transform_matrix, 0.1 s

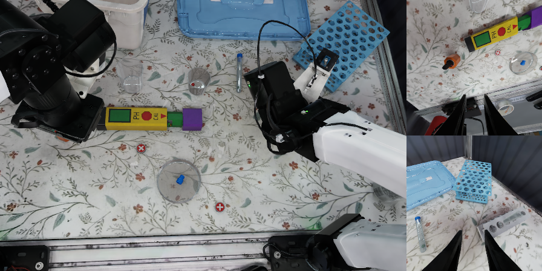R 306 -283 99, 62 -54 -57, -62 -78 7, 38. L 206 142 159, 3 -2 -100, -35 -94 1, 28. Camera -1 3 694, 34 -12 -93, -4 -99 11
right matrix: 0.483 -0.617 0.621 0.306 -0.304 -0.784 -0.541 -0.283 0.821 0.072 -0.567 0.099; gripper: 0.038
left matrix: 0.935 -0.354 0.028 0.206 -0.354 -0.935 -0.017 0.142 0.032 0.006 -0.999 0.159; gripper: 0.028

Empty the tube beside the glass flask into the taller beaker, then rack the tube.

right matrix: 0.699 -0.505 0.506 0.319 -0.303 -0.851 -0.429 -0.262 0.647 0.146 -0.748 0.095
left matrix: 0.935 -0.354 0.027 0.206 -0.354 -0.935 -0.017 0.142 0.032 0.006 -0.999 0.159; gripper: 0.029
